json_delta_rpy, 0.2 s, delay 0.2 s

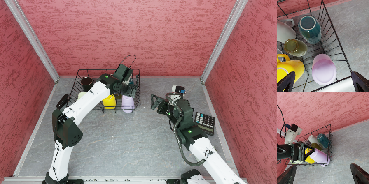R 341 -173 280, 90 35 -26, 18 -83 -53, 98. L 457 2 201, 54 -19 -82, -32 -95 2, 96. Camera -107 -58 879, 63 -1 -78, 0 -100 1

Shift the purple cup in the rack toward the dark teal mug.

{"right": {"grip": 1.00}, "left": {"position": {"x": -0.3, "y": -0.2, "z": -0.4}, "rotation": {"roll": -0.1, "pitch": -0.1, "yaw": -0.1}}}
